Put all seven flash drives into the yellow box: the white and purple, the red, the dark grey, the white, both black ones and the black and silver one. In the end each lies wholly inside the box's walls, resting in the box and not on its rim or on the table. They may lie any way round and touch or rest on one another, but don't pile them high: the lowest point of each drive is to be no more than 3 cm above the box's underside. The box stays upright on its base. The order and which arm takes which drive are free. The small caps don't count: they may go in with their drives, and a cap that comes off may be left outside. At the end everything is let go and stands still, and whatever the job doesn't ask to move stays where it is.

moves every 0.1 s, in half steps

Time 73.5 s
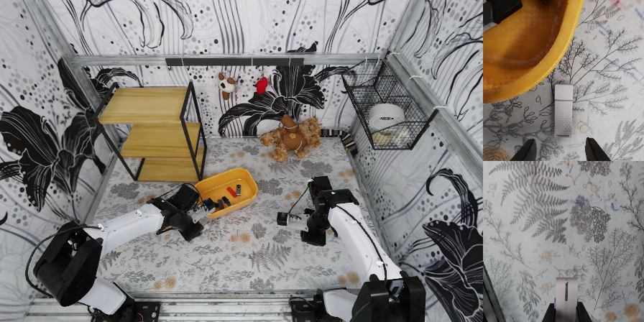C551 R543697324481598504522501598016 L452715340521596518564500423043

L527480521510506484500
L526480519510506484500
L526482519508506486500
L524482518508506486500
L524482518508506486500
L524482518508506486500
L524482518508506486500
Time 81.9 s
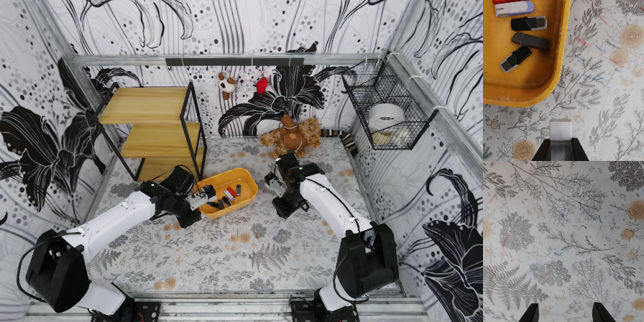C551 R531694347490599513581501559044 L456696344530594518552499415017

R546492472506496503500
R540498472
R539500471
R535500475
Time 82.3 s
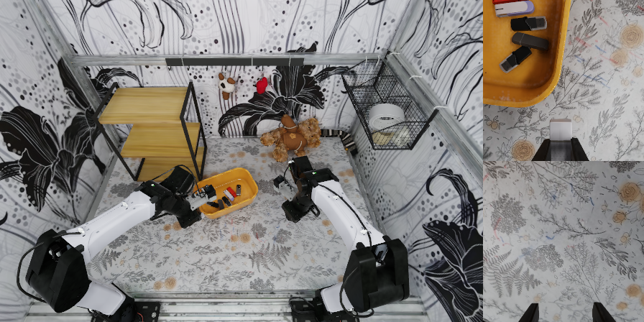C551 R538693343489598514580500560044 L456696344530594518552499415017

R526498478
R522500480
R521502481
R519502483
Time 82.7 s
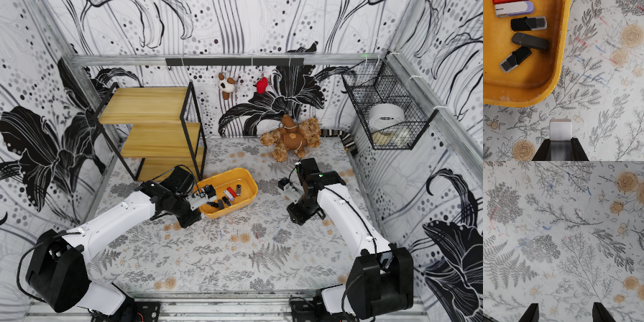C551 R541692341489598514580500560044 L456696344530594518552499415017

R519500483
R519500483
R515502487
R510502490
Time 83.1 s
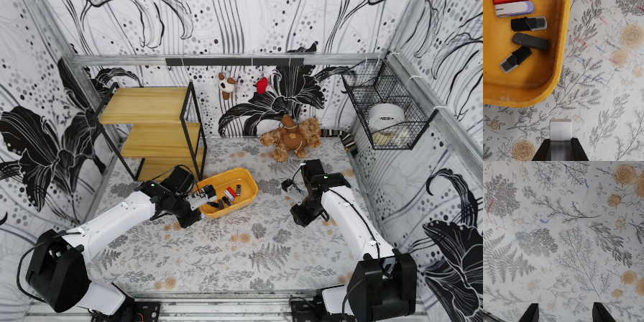C551 R543692340489598514580500560044 L456696344530594518552499415017

R505504491
R504504493
R504504493
R504502493
R504502493
R504502493
R504502493
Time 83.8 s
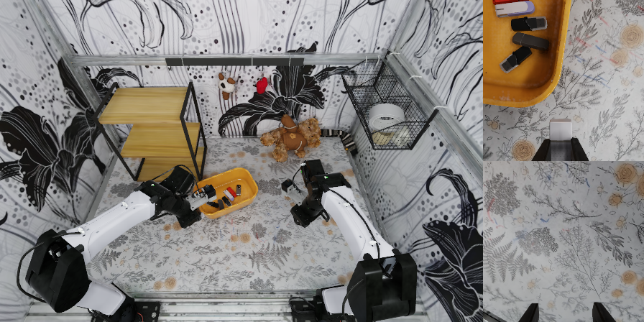C551 R543692339489598514579500561044 L456696344530594518552499415017

R504502493
R504502496
hold
hold
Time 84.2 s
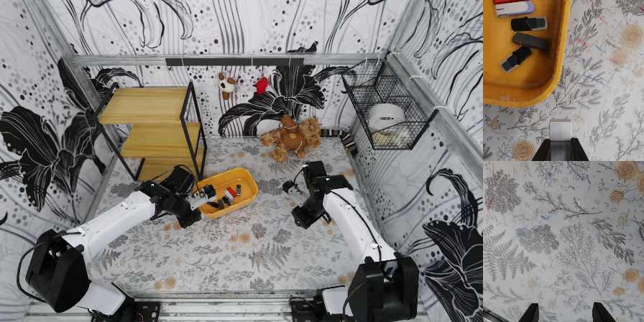C551 R544692338488598514580501561044 L456696344530594518552499415017

hold
hold
hold
hold
R499500504
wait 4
L518500525500498500490
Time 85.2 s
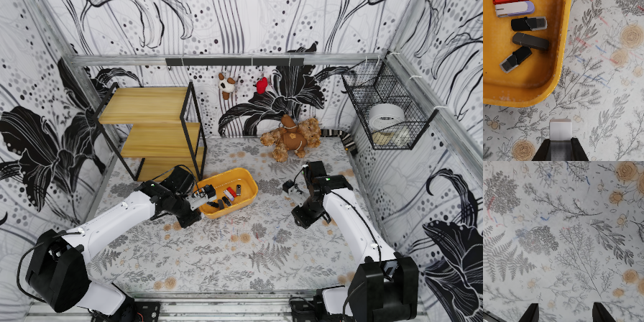C551 R544692339488598515580501561044 L456696344531594518552499415017

L535500550500496500490
L535504553
L537516554497494503490
L537520554494492503490
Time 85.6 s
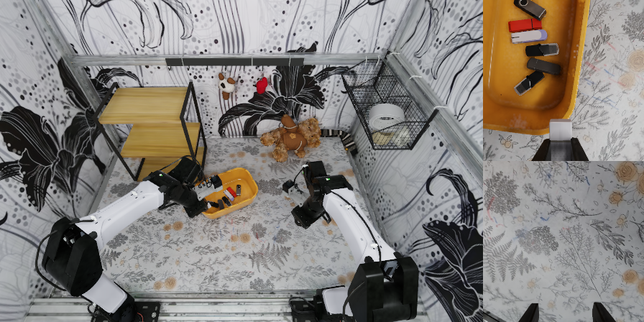C551 R544692339488598515580501561044 L462694353532593520553500415017

L544516564496490504490
L545522568494488506490
L542528566494488506490
L540534563493488507490
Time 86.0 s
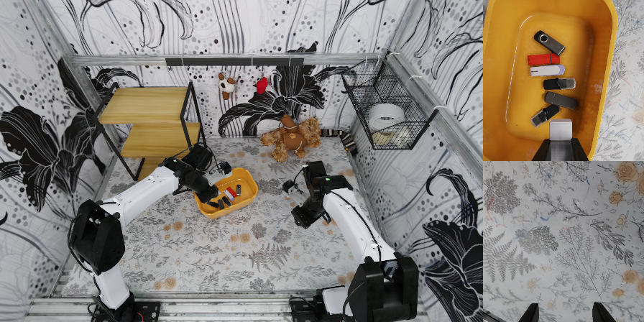C551 R544692339488598515580501561044 L470694366533592522556500417017

L537550557493488507490
L535566553493488507490
L531576546492488509490
L525592535493490507490
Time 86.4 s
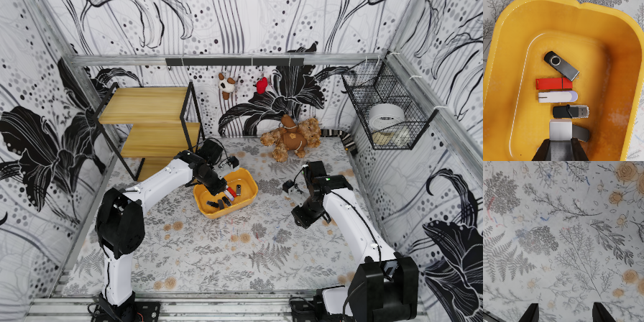C551 R544692339488598515580501561044 L476700375531593521559499419017

L520598528497490506490
L515600519499490504490
L510600513499492504490
L506602506497492506490
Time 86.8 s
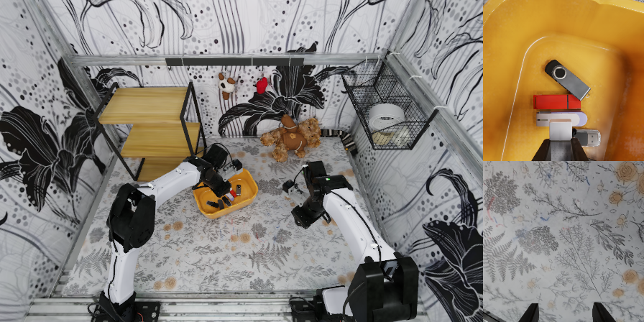C551 R544692339488598515580501561044 L479711379531593522561498421017

L501580501497494506517
L500556497497496506517
L500538497499496504514
L497536494497496506500
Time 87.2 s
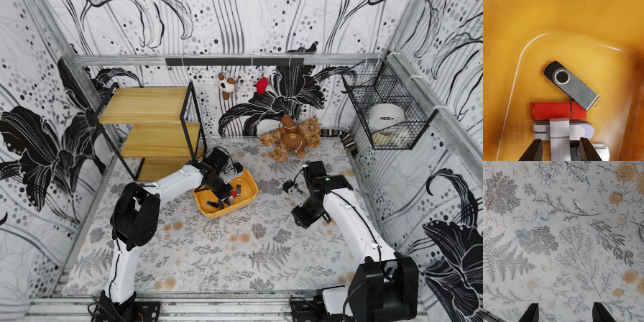C551 R544692339488598515580501561044 L479715380531592523562499421033

L497536492496496507500
L494538489496496507500
L494536489496496507500
L494536489496496507500
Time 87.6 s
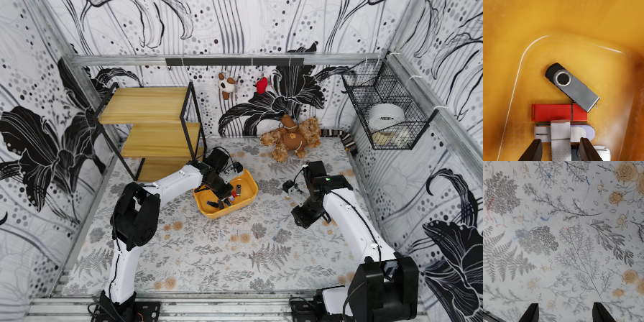C551 R544692339488598515580501561044 L479715380531592523562499421033

L493496487496496507526
L491458486494496506526
L484416479494496506514
L480382478497496506500
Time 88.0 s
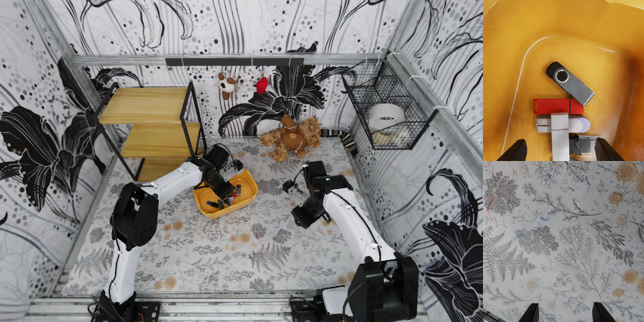C551 R544692339488598515580501561044 L479709379530593522562498421059

L465368464
L454368453497498506500
L435382441496498507500
L424396438495498509500
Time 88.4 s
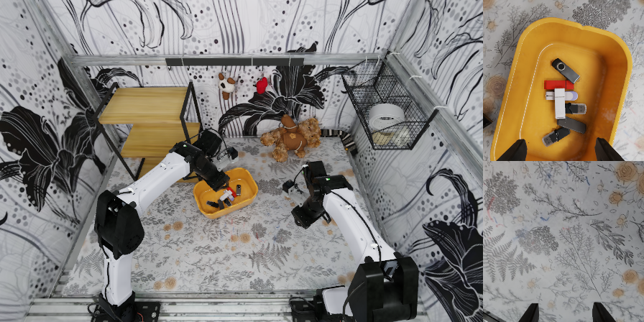C551 R544692339488598515580501561044 L474687375531592524562499422059

L441436452493498507500
L465470467493500507500
L485500481493502507500
L493514485493502507500
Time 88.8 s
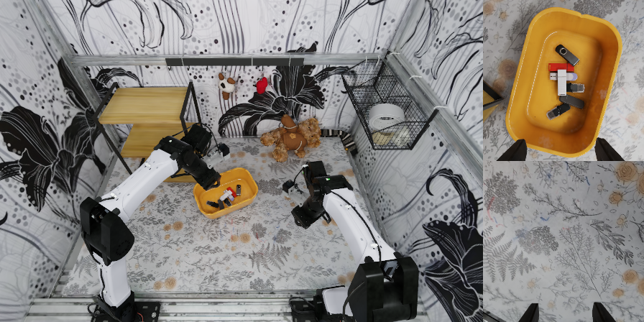C551 R544692339488598515580501561044 L469679371529593523563500422059

L496512490496502504500
L498510493
L497510494
L498510493
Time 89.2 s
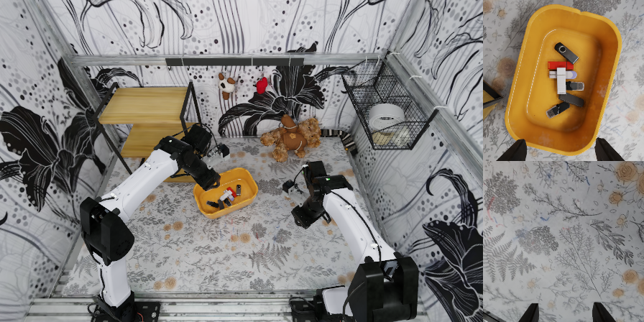C551 R544692339488598515580501561044 L469680370529593523563500422059

L498510493
L498510493
L497510494
L498510493
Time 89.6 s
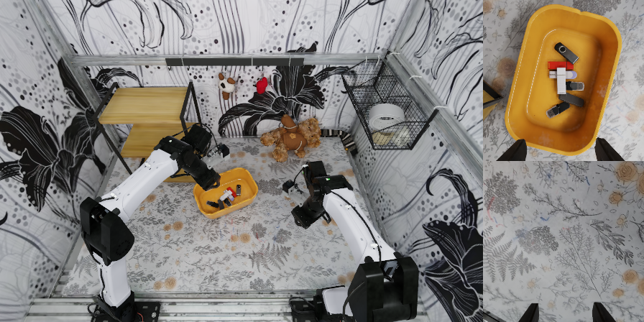C551 R544692339488598515580501561044 L469680370529593523563500422059

L497510494
L497510494
L498510493
L498510493
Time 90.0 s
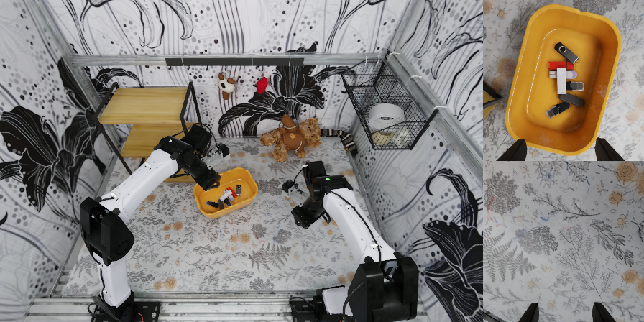C551 R544692339488598515580501561044 L469680370529593523563500422059

L497510494
L498510493
L498510493
L497510494
L497510494
L498510493
L497510494
L497510494
L498510493
done
